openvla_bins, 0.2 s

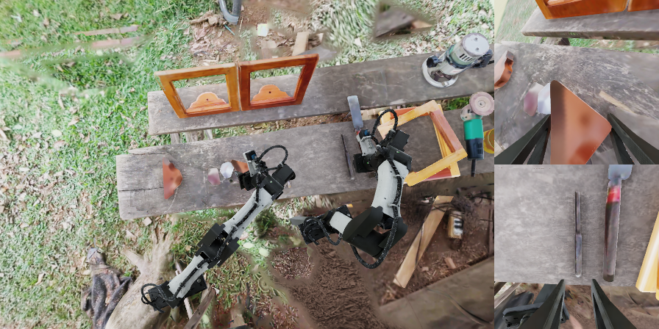R 421 -7 1009, -3 2 100, 99 -14 3, 37. L -7 19 1063, -51 -39 76, 84 -41 35, 75. Camera 1093, 0 -18 -98

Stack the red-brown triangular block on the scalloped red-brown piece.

128 128 128 128 128 128 103 128 128 128 128 128 128 168
